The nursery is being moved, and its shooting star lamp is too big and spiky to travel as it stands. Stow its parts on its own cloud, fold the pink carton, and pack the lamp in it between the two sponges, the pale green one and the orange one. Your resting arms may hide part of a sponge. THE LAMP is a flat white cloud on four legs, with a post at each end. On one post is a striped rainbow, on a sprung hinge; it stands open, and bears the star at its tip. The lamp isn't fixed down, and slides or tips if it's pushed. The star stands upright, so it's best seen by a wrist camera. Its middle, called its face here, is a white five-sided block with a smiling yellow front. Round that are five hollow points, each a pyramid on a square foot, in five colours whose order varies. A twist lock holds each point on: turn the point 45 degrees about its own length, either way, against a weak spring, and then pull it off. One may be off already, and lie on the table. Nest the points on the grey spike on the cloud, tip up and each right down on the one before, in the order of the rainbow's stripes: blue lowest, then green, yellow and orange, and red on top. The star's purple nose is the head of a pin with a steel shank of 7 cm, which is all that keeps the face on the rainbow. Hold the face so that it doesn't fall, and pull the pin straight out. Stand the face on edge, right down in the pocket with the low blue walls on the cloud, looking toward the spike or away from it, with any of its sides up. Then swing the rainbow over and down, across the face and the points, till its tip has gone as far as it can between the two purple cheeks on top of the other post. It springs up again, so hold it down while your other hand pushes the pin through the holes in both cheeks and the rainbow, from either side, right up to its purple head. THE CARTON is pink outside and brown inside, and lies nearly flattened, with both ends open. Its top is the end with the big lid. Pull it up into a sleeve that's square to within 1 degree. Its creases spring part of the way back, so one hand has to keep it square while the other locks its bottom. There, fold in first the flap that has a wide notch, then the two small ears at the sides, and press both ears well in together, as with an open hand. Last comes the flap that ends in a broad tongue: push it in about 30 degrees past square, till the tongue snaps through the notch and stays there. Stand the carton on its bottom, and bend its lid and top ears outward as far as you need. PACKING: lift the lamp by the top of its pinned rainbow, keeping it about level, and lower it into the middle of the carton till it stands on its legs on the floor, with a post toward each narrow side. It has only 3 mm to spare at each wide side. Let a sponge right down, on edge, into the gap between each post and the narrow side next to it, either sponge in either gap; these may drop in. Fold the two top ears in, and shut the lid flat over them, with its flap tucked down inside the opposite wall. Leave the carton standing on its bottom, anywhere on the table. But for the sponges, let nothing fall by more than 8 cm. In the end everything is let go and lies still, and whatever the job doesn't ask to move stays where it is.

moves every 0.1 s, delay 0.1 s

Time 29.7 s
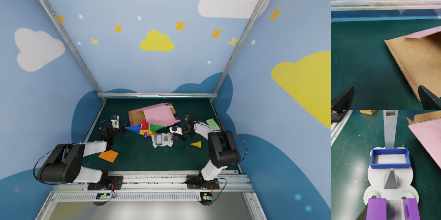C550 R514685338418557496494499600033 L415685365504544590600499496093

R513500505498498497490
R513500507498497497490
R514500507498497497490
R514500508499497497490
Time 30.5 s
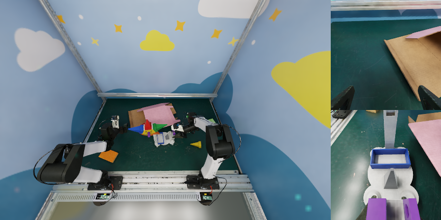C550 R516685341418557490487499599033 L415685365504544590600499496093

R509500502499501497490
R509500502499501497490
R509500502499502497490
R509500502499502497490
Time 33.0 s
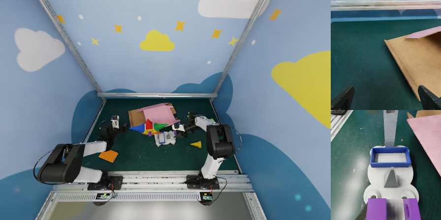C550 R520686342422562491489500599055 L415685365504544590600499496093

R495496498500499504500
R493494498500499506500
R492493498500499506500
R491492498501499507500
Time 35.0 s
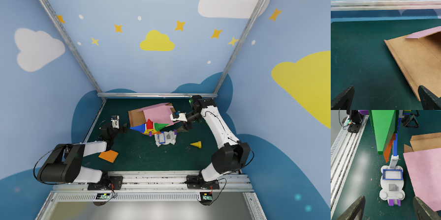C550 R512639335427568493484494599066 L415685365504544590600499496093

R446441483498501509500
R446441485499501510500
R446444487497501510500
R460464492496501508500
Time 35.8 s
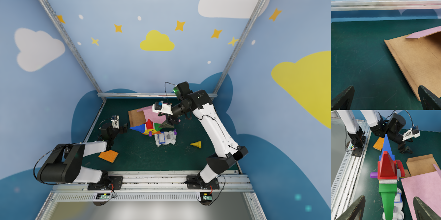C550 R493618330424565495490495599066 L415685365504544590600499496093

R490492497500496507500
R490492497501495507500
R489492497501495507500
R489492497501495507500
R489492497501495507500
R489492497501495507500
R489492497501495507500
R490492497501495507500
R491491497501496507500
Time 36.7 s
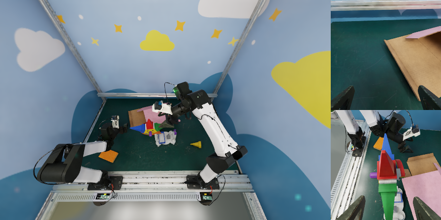C550 R492618330424565495489496599066 L415685365504544590600499496093

R493492498501497506500
R494494498501497505500
R495494497501497504500
R495495497500497504500
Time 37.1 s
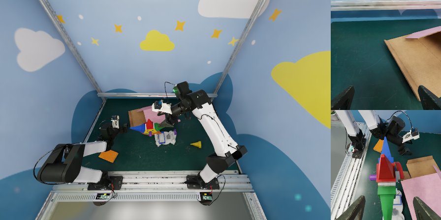C550 R492618330423563495489495599066 L415685365504544590600499496093

R495495497500497504500
R495495497500497504500
R495495497501497504500
R496495497501497504500
R496495497501498503500
R497496497501498503500
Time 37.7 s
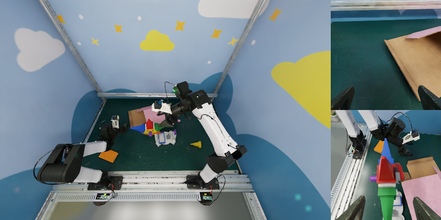C550 R491617330422563494488495599066 L415685365504544590600499496093

R497496497501498503500
R491500496501498503500
R485505495501498504500
R480509493500498504500
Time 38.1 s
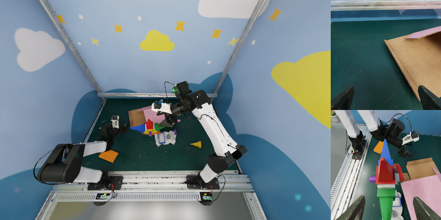C550 R490619330422562493487495599066 L415685365504544590600499496093

R479508493501498505500
R486498495503499506500
R488496495504500506500
R489495495504500506500
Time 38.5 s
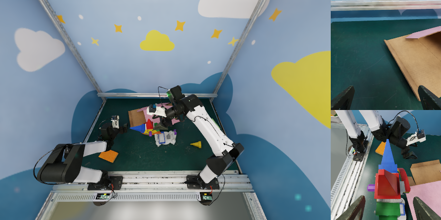C550 R484623329421561491486496599066 L415685365504544590600499496093

R489497493503499505500
R492496495503500504500
R494496496502500504500
R494496495502500504500
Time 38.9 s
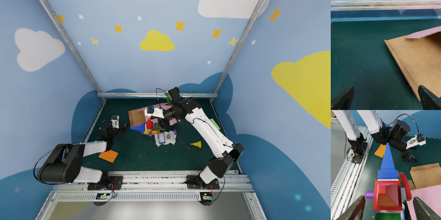C550 R481625329420559491486496599066 L415685365504544590600499496093

R493497494502500504500
R492497493502499504500
R493496494503500504500
R495494495503500503500
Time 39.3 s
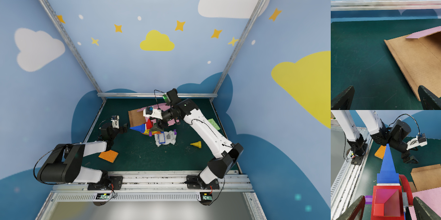C550 R479627328419558490485496599066 L415685365504544590600499496093

R498493495503500503500
R500493496503500503500
R501493496503500502500
R501494496503500502500
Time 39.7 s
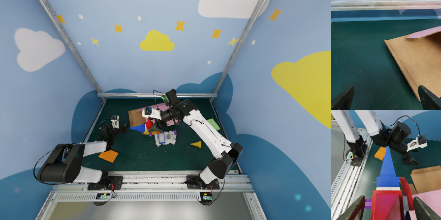C550 R478627328419557491485495599066 L415685365504544590600499496093

R501493496502500502500
R501493495502500502500
R502493495502500502500
R502493495503500502500
R502493495503500502500
R502493495503500502500
R502494496502500502500
R501494496
R501494496
R501496497
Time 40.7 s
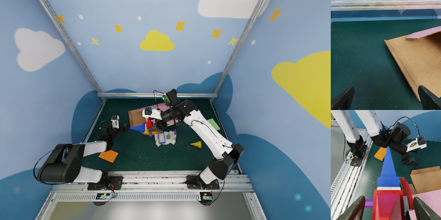C550 R478626328418557491486495599066 L415685365504544590600499496093

R501496497
R501496497
R501496497
R501496497
R501496497
R500496497
R500497498
hold
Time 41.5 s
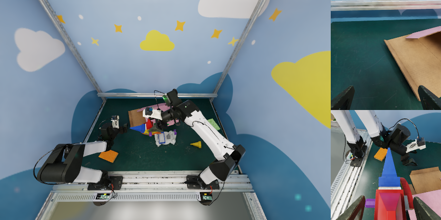C550 R478625327418556492486493599066 L415685365504544590600499496093

hold
hold
R499501500500500500494
R499501499500500500494
R499501499500500500488
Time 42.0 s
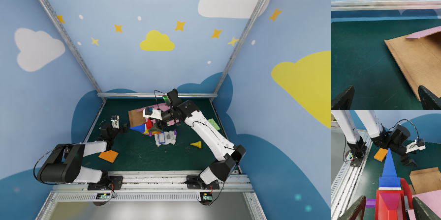C550 R478625327418556492486493599060 L415685365504544590600499496093

R500500500500500500488
R500499500501500500488
R500499500501500500488
R500499500501500500488
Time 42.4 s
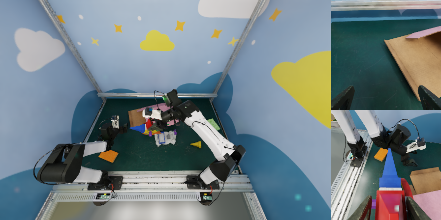C550 R478625327418556492486494599042 L415685365504544590600499496093

R500499500501500500488
R500500500500500500488
R500500500500500500494
R501500500500500500494
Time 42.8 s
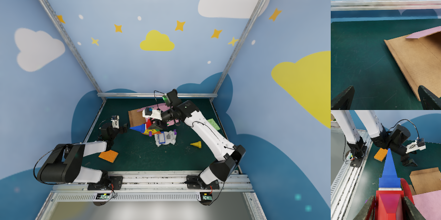C550 R478625327418556492486493599038 L415685365504544590600499496093

R500500500500504500494
R500500500500508500504
R500500501499515500500
R500500502498520500500
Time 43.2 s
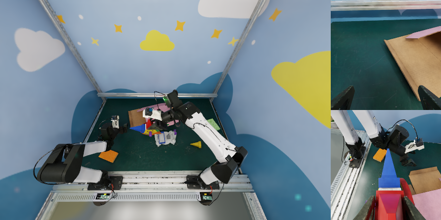C550 R478625326417555498493493599038 L415685365504544590600499496093

R500500505498524500500
R500500508497526501500
R500500511497527501500
R501500512496528501500
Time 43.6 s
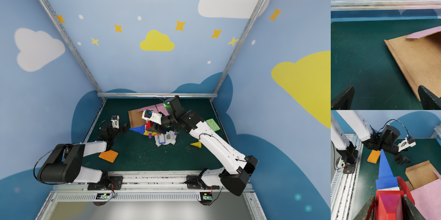C550 R478625325418554515514493599038 L415685365504544590600499496093

R501500512496529501500
R502500512497529501500
R502501512497530501500
R503501512497530502500
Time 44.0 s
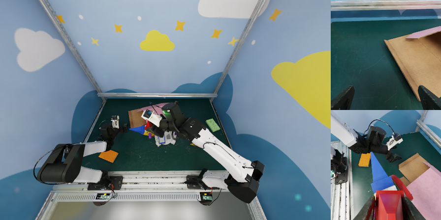C550 R478625325422555531534495594038 L415685365504544590600499496093

R503501512497530502500
R504501512497530502500
R503501512498523502500
R504501512499516501500
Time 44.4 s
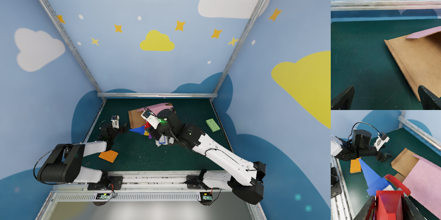C550 R479625325431555548556497583038 L415685365504544590600499496093

R503501510500510501500
R501501508500506501500
R501493505501504500500
R501485504
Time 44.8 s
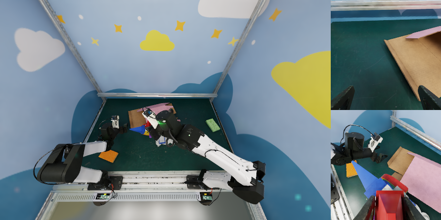C550 R479625326434555551560499580038 L415685365504544590600499496093

R501477504
R501470504
R500478506
R499491507
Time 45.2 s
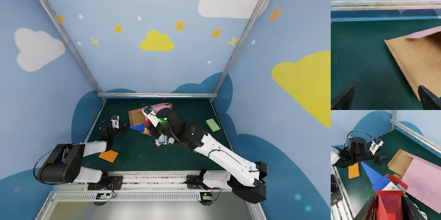C550 R480617325433553552560499580038 L415685365504544590600499497093

R499500507500503498500
R498500508
R497497508
R497495508
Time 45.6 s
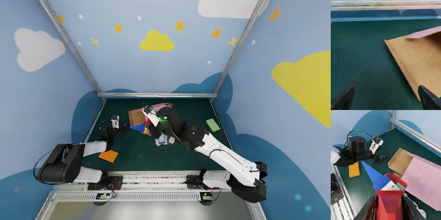C550 R481618325434556551560499580038 L415685365504544590600499497093

R497495508502502501500
R496495509502502501500
R496495508502502501500
R496495508502502501500
R496495509502502501500
R496495508502502501500
R496495508502502501500
R496495508502502501500
R496495509502502501500
R496495508502502501500
R497494508502502501500
R497492507502502501500
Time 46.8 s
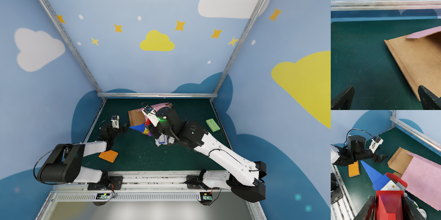C550 R480619325435556551560499580038 L415685365504544590600499497093

R498492507502502501500
R497493507502502501500
R498494507502502501500
R498495507502502501500
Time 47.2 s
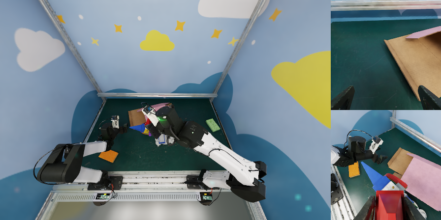C550 R480618325434556551560499580038 L415685365504544590600499497093

R498495507502502501500
R498495507502502501500
R498495507502502501500
R509491514502504501500 L499493493499503501474
R519488520502506500500 L497487486499505502474
R530486526501507500500 L496481479498508502486
R536488525500506499500 L497482475497510503500
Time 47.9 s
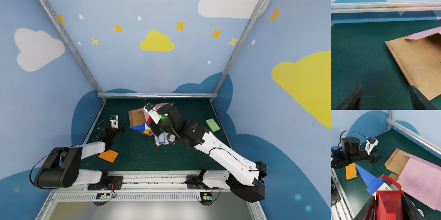C550 R485616331438555556566499575038 L413679363504542591600500495067

R538491523500505499500 L500490471493512503500
R526494511 L504503476492510503500
R525495510500500499500 L506505477491511502500
R528495511501500499500 L506502477491512502500
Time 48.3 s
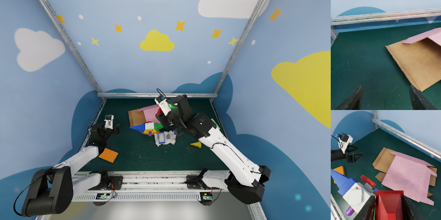C550 R496616340443557559572500570038 L412674356511544589599503487067

R535495517501502499500 L503494474492512503500
R527494511 L504492481495510502500
R524498509501500500500 L507489483496511502500
R525502511501500500500 L508491482494513502500
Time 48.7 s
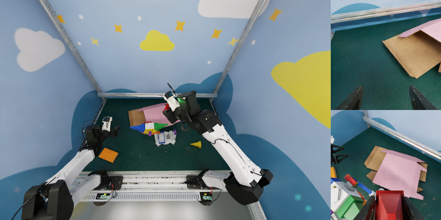C550 R504616346447558562576499566038 L411671351515547587598505481067

R532506516501502500500 L506487478494514503500
R524506511 L507488484496512502500
R520512510501500499500 L510489482495513502500
R521514513502500500500 L513492480494515502500
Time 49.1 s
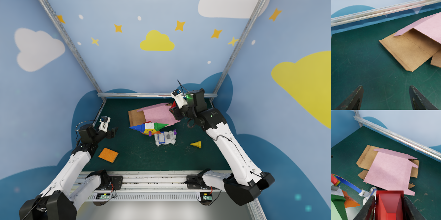C550 R514618351451559564579500561038 L411666347521550584596507472067

R527519518501501500500 L513487478494516503500
R520512514 L511488483496513502500
R516512512503500500500 L515488482495515502500
R516518513503500500500 L517489480494516502500
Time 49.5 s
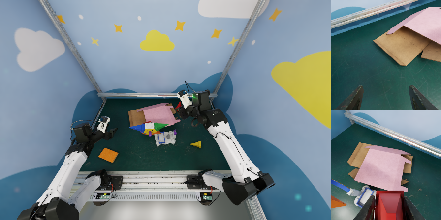C550 R523624356455560566582500557038 L412662342528554580592510462067

R522527516502501499500 L519485478493518503500
R518518512 L516488482495514502500
R514517511504500500500 L517487481494514501500
R513521512504500500500 L520486478493515501500
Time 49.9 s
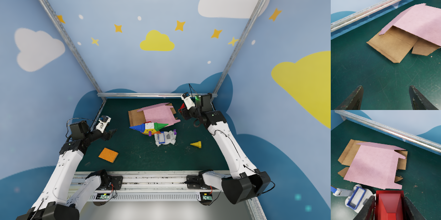C550 R529632361458561567585500553038 L415657339534558574586513451067

R518531514503501500500 L523479477493517502500
R515520511503501500500 L519484481495514501500
R512520511504500500500 L521485479493515500500
R512524512504499500500 L523484476492515500500
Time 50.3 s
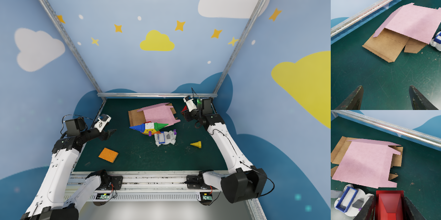C550 R535640364461561569587500549038 L418650335539561569580515441067

R516536513502500500500 L526474474492517501500
R512528510 L521481478494514500500
R510528510502500500500 L522481475493514500500
R510529511503499500500 L524482473491514500500
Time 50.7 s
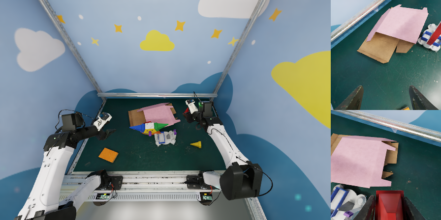C550 R541651367464562570589500546038 L424640330545565562570517431067

R515538511503500499500 L528472471491516501500
R511530509 L521480476492512500500
R510529509502499499500 L522484476491512501500
R510528511504499500500 L525486474489512501500
